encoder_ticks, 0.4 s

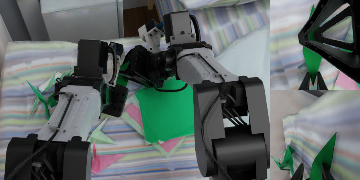R joints -5 138 98 -23 -46 25, 542 -64 26, 39 69 -61, -13 -62 -78, 33. L joints -16 126 87 -24 8 13, 484 -25 18, 39 -26 -89, -53 -85 1, 15. Camera 63 13 810, 47 -11 -87, -22 -98 0
1995,3617,3166,1792,1529,2337,33,1863,3481,3033,1773,2139,2199,15

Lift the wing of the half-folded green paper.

1996,3623,3167,1778,1538,2332,33,1857,3486,3087,1747,2132,2191,14
